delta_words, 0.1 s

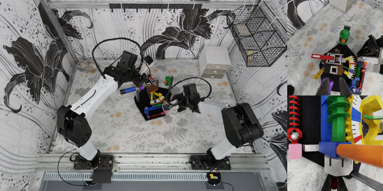R 161 847 460, -54 74 40, -21 -58 78, 11. L 7 653 502, 57 70 42, 59 1 -81, 16. Camera 903, -1 86 52, 100 1 0

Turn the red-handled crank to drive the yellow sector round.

R left 2 up 32 away 9 tipaway 4 tipleft 1 close 11 L right 0 open 1
